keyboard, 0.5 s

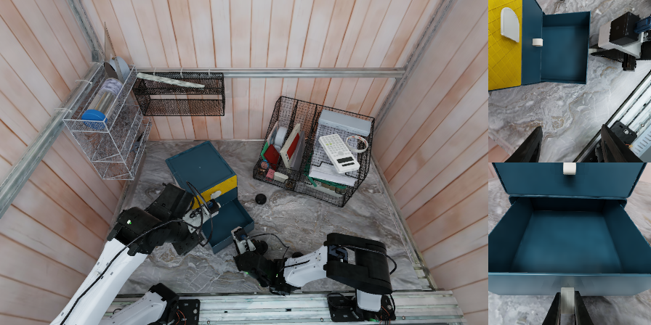R -25 842 318, -50 43 75, 83 -1 55, 14. L -146 655 274, 21 91 35, 58 17 -79, 58. Camera 888, 0 78 63, 100 0 0

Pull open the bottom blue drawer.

R> d6 f3 s13 l1 x5 L> x1
